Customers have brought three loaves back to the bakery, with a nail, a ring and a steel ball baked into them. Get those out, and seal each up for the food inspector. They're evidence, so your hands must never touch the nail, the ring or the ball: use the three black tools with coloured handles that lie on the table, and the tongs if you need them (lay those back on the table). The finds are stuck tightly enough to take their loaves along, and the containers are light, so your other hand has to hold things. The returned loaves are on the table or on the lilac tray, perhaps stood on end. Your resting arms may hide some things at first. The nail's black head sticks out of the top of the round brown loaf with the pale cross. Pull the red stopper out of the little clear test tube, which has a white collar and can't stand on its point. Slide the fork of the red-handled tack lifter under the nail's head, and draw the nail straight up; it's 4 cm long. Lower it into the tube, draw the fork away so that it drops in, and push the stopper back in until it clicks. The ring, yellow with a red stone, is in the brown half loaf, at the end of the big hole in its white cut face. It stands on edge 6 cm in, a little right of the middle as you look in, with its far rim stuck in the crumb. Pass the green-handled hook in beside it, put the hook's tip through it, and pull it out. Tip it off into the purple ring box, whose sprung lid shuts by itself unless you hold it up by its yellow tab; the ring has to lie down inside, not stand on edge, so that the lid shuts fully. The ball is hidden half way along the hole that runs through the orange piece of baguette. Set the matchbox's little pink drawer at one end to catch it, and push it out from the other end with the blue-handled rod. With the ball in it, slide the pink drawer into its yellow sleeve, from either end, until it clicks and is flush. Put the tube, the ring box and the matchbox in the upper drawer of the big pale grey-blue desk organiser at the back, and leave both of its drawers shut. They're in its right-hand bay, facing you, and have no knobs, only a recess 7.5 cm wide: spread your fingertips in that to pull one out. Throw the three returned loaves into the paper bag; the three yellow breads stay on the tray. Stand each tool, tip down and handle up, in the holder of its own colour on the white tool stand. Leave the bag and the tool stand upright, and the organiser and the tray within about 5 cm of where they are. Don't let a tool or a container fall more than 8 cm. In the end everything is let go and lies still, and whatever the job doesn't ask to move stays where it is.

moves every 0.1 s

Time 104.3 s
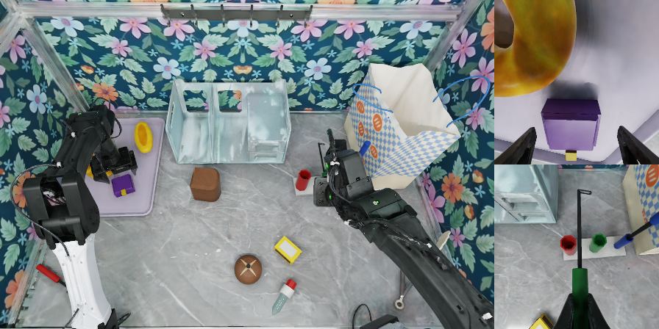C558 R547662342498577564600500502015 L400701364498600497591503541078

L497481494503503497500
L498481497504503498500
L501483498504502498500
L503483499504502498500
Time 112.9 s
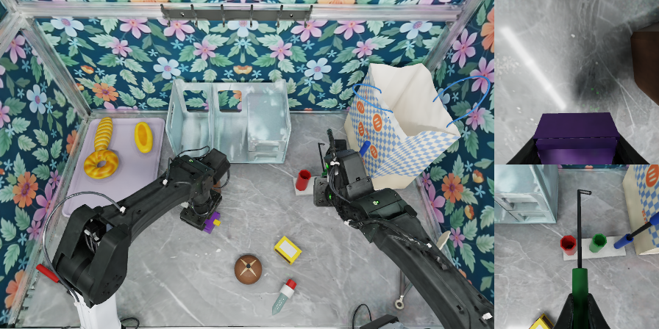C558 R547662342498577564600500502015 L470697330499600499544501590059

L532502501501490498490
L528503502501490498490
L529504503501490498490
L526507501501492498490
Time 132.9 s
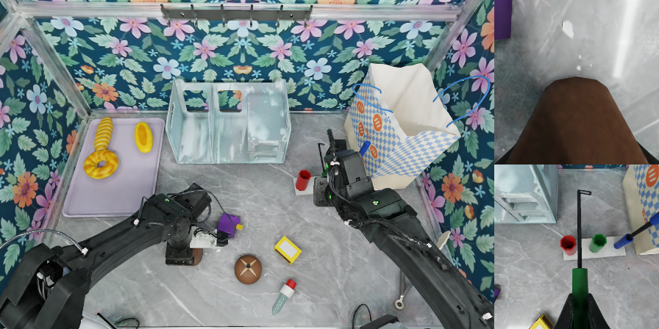C558 R547662342498577564600500502015 L457701309499600500503500400073

hold
hold
hold
hold
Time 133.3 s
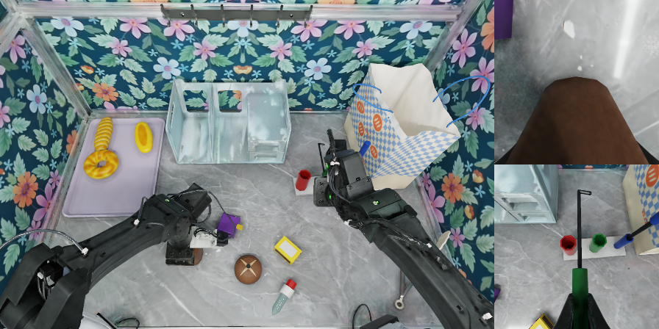C558 R547662342498577564600500502015 L457701310499600500503500400073

L500500499500500500520
L500500499500500500520
L500500499500500500514
hold
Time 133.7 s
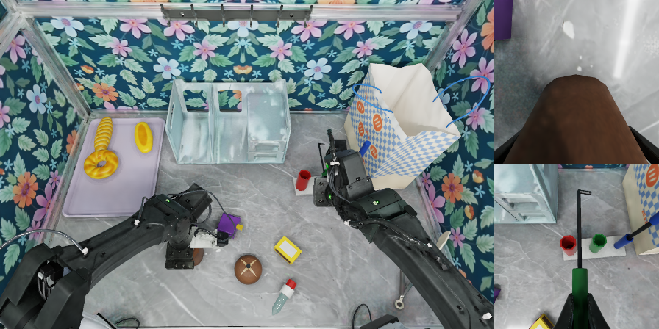C558 R547662342498577564600500502015 L457701309499600500503500400091

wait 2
L500486500
L500473500
L501464501501500502500
L502459501503500503500
L500463498502499506500
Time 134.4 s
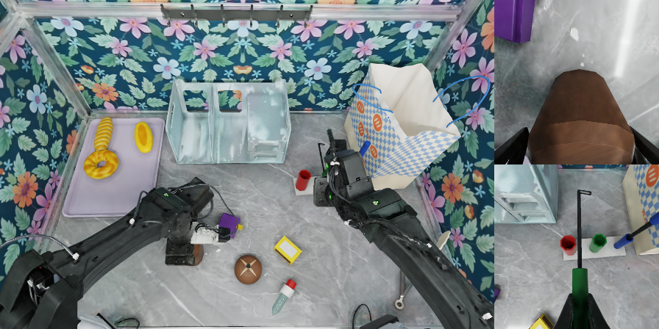C558 R547662342498577564600500502015 L459693310498600502502502400091

L497469495501499508500
L496475496501498511500
L496480497501498512500
L496485498500498513500
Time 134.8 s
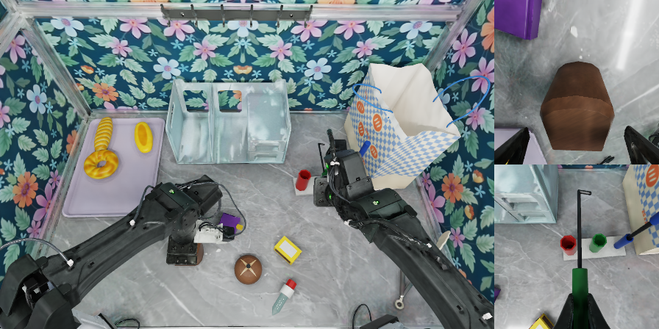C558 R547662342498577564600500502015 L460686310491600504502504400091

L495490499499498513500
L495493500498498514500
L496495500498498513500
L497496500498499513500
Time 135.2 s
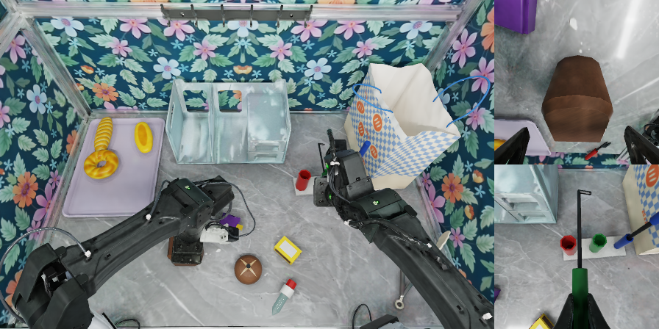C558 R547662342498577564600500502015 L460685310479598502502503400091

L496496500497499512500
L496496500497499511500
L495496501498499511500
L495495499498499508500
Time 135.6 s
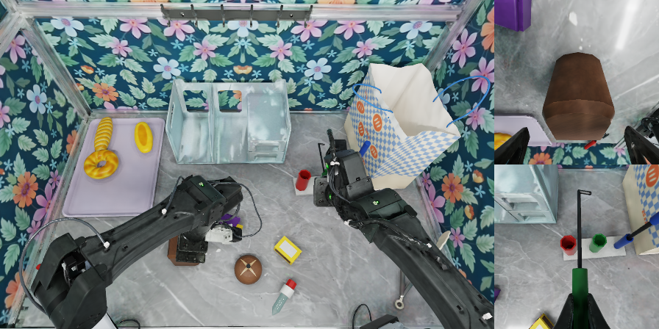C558 R547662342498577564600500502015 L461686310470596500503501400091

L495495499499499506500
L495495499499499504500
L495495499499500503500
L496496500499500503500
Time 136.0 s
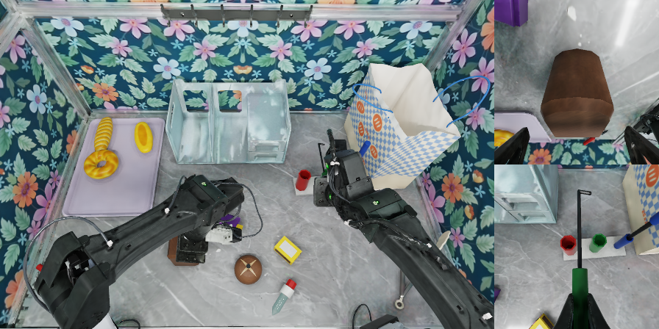C558 R547662342498577564600500502015 L460685310468595500503501400091

L497496500
L498498500
L498500499
hold
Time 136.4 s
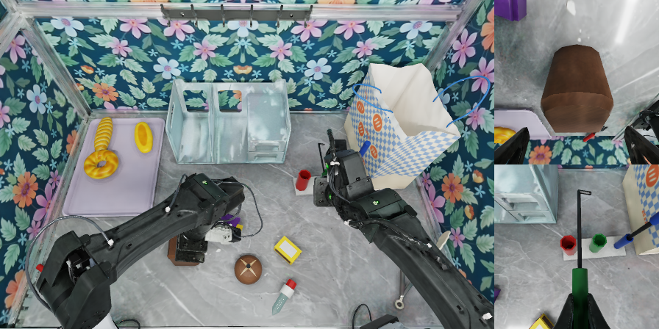C558 R547662342498577564600500502015 L459684310466594499503500400091

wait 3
L497510500
L495518500
L495518500
L497518502
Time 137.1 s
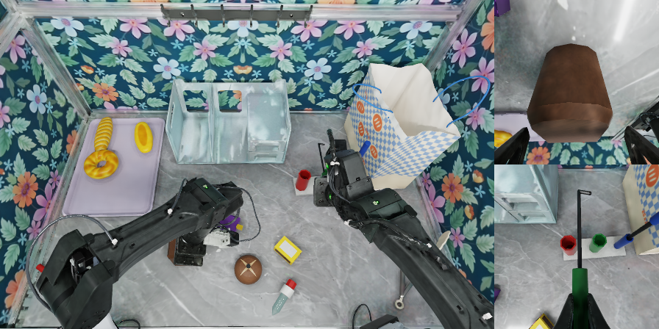C558 R547662342498577564600500502015 L458688308465594498503498400091

L499517504
L498518504
L498514504
L499511505
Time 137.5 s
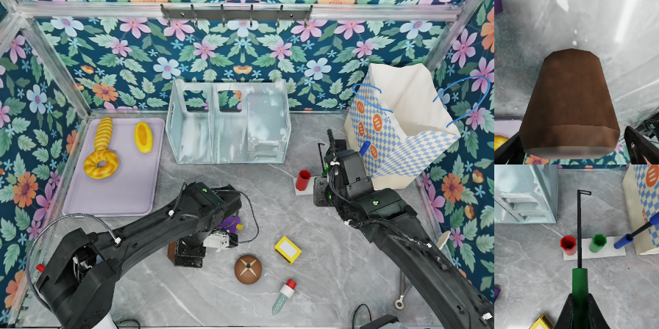C558 R547662342498577564600500502015 L457692309465594498503499400091

L498511504
L497513503
L497513502
L497513503
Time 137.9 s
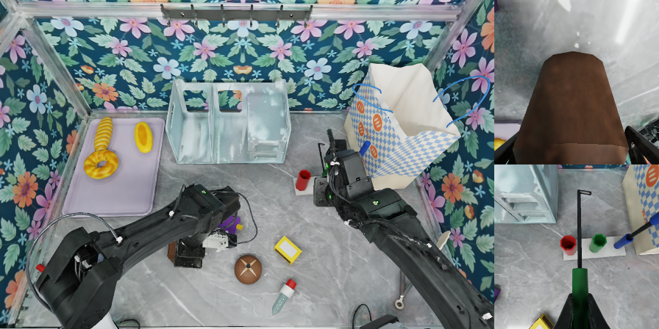C558 R547662342498577564600500502015 L457694309466594498504500400091

L498510503
L499508503
L499506502
L499505502
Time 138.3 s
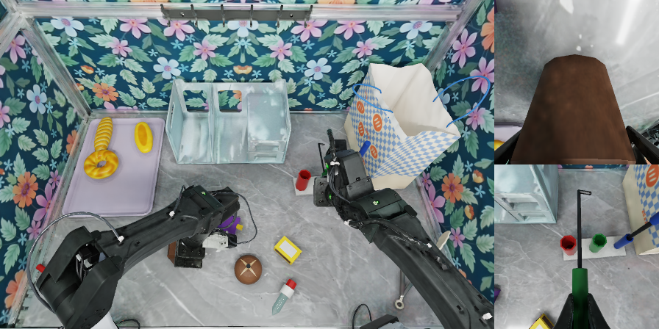C558 R547662342498577564600500502015 L457695309466594499504500400091

L498505501
L499504501
L499503501
L500502501
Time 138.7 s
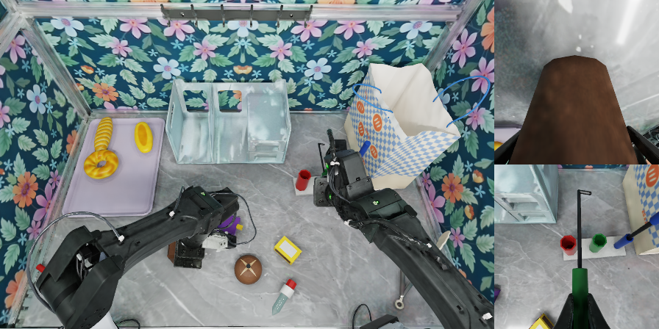C558 R547662342498577564600500502015 L457696309466594499503500400091

hold
hold
hold
hold
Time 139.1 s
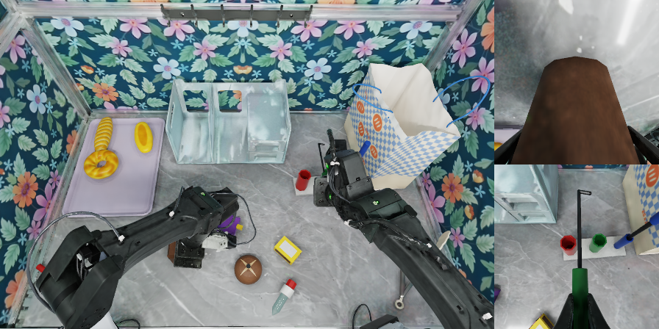C558 R547662342498577564600500502015 L457697309467594499503500400091

R498505497505488495490 L499500500499499501471
R495510493510476491490 L499500500499499501471
R493513490514466488490 L501487501499499498484
R490507494517461488490 L503474502499498494490
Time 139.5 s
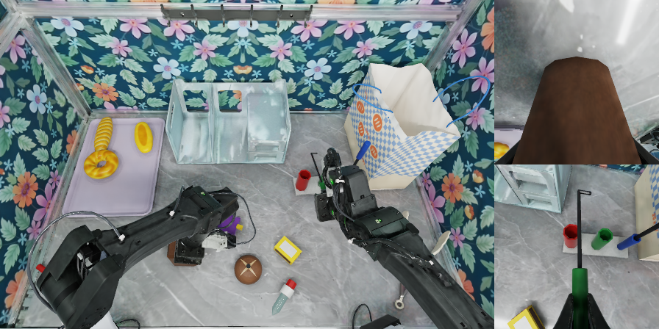C558 R548669337492575566597491522015 L456696310466594499503500400073

R487501499520458488490 L509465505499496486490
R484502499521456487490 L515459506498495478490
R482503497521454487490 L521457507498494468490
R481503496521453487490 L525458508497494462490
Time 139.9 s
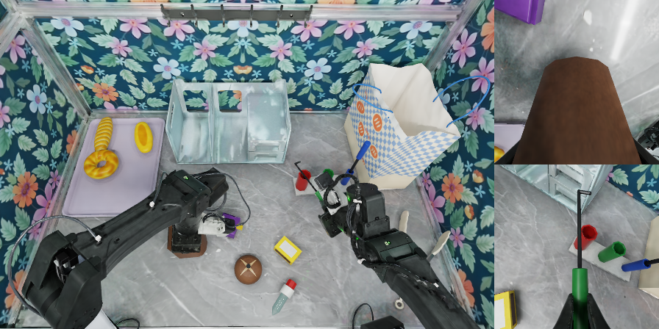C558 R547674334474567569580475554015 L458687314484599496511498401073

R480502495522453487490 L530460509497494457490
R480503493522452487490 L536461511498495454490
R479504490522452487490 L542465513500497451490
R480504489522452488490 L545466516503499449490
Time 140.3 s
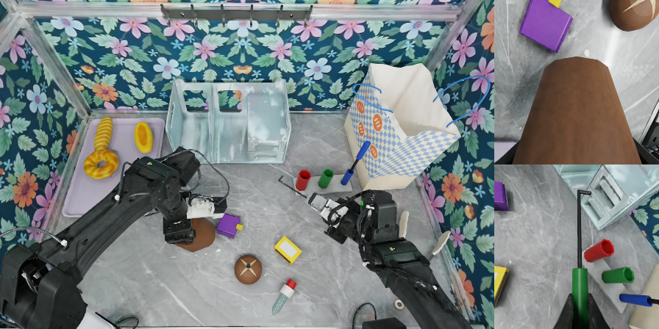C558 R545677332454561565549456575015 L462681317521598492519488403073

R479507487520453488490 L546474517506502448490
R479512486518455489490 L545481516509504448490
R477512486514462491490 L545486518512507448490
R476511487512468494490 L546485522516508448490
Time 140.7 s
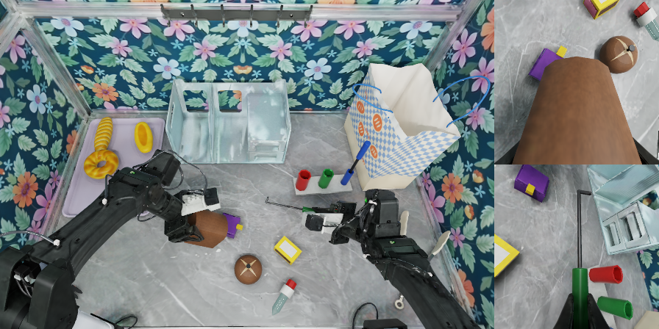C558 R541681330439558554513440579015 L469684320557582494517481403073

R474509489508478497490 L545481525520509449490
R473508491505485500490 L543478526521509451490
R478506492502490501490 L539477525520509454490
R487505495500494502490 L535477524519509457490
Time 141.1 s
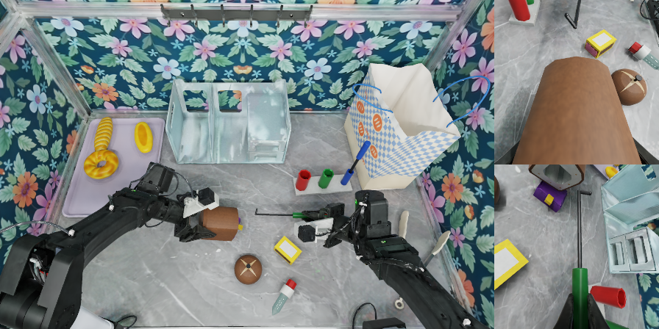C558 R535682328433557548500435576015 L477689325582557500509488401073

R494504498499497502490 L527472518516508467490
R495504497498497502490 L520467513514507475490
R496505496498497501490 L515463509513507482490
R496505495498497501490 L511468504510506486490
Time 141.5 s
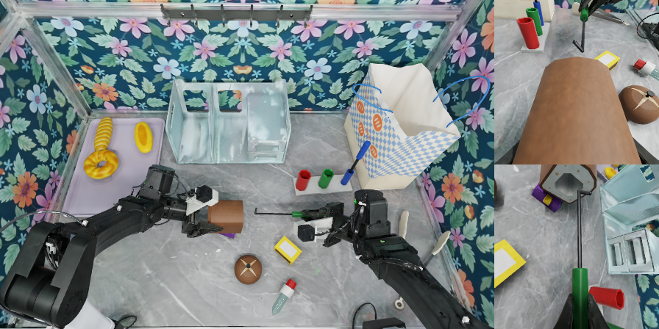C558 R535682329433556549500435576015 L480688329590543503506494400073

R496504495498498501490 L509474501507506489490
R496503496498498502490 L508476500506505490490
R497501497 L506479499505505492490
R498500499 L505483499505504494490
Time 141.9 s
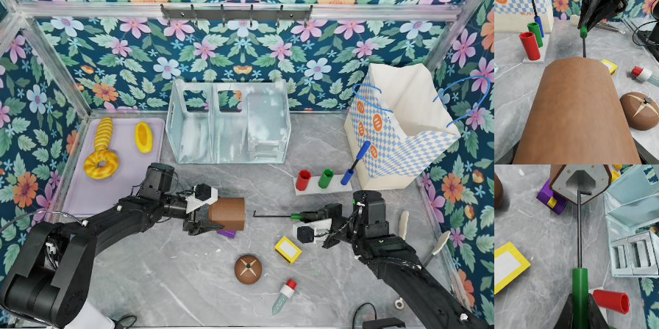C558 R534683328432556546499436577015 L482685329593537502503497400073

L503487499504503496490
L502490500503502497490
L501493501
L501496501
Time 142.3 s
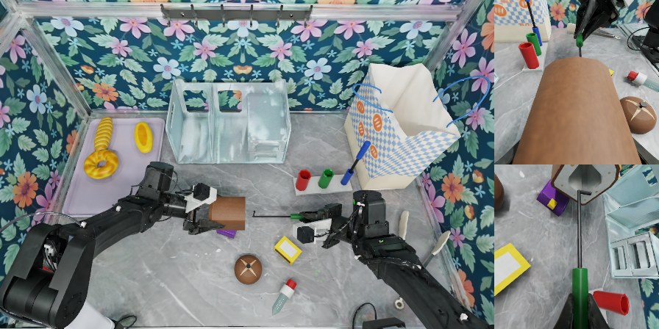C558 R534683328431556546499436576015 L482682328594534500501499400073

L500499502
L500499502
L500499502
hold
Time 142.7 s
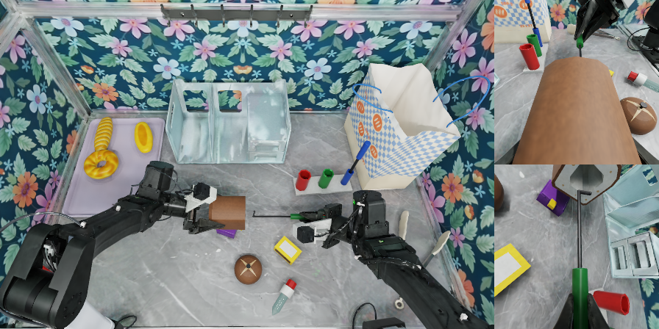C558 R534683327431556546499436577015 L483681329594534500501499400073

hold
hold
hold
R498498503503501499490
R495496506506502500490
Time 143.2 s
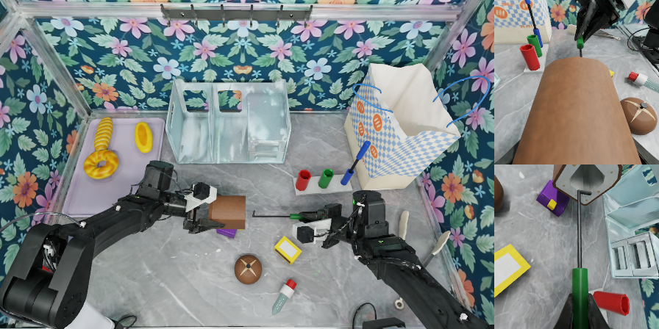C558 R533683327431556546499436576015 L483681329594534501501500400073

R492495506507503500490
R493495506507504499490
R492494507506504499490
R492494507505505499490
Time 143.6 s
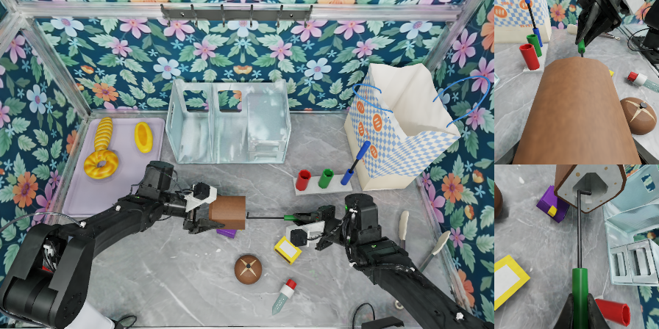C558 R529683327430554547499433575015 L483681329594534500501499400073

R491494506504505499490
R490497504503505499490
R490497501503505499490
R490497499503505499490
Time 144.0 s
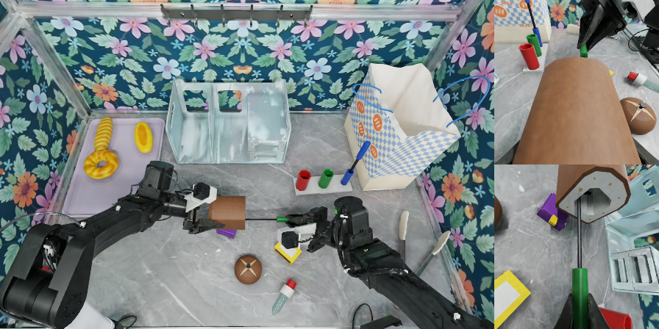C558 R524684325431554548499433574015 L483681329594534500501499400073

R491496500503504499490
R490494500504504500490
R490493501504503500490
R490493502503502500490
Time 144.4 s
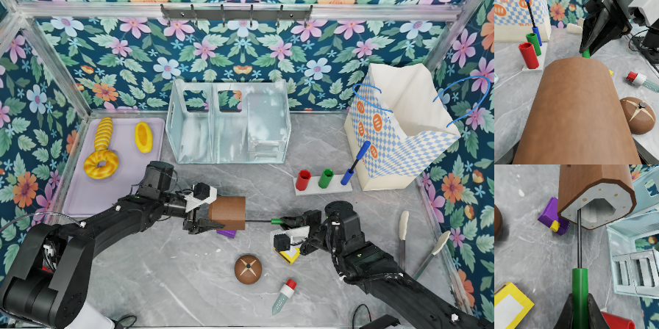C558 R521684324432554550500433574015 L482682329594534500501498400073

R489493503503501500490
R487493503503501500490
R485493504
R484493505
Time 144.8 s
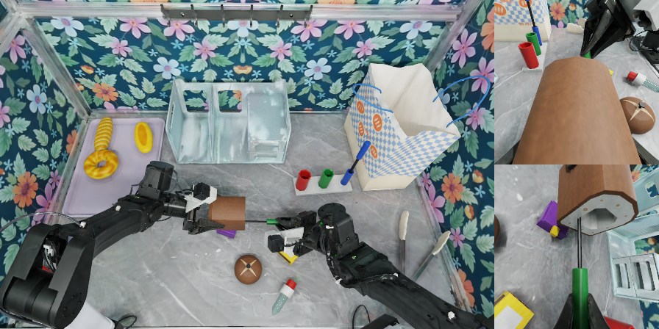C558 R517685324433554551501432574015 L482682329594534500501498400073

R483492505
R483492505
R484492504502499501490
R485493503
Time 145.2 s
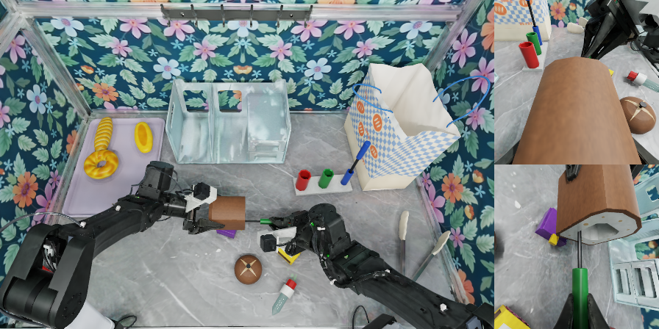C558 R513685324433554551501432573015 L482682329594534500501498400073

R489493502
R491493501501498500490
R493493501
R493493501
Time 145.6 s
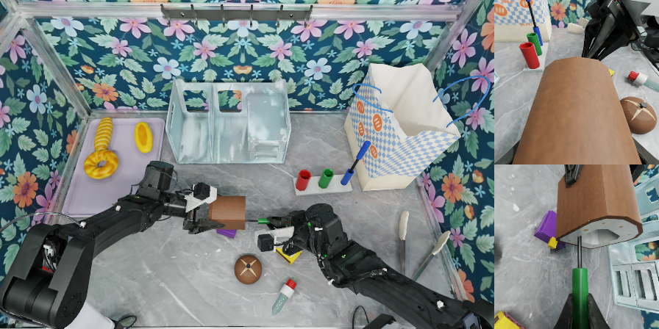C558 R512685325433554551501432573015 L482682329594534501501499400073

R493493503501497500490
R494493506501497500490
R495494508501497500490
R496494510502497501490
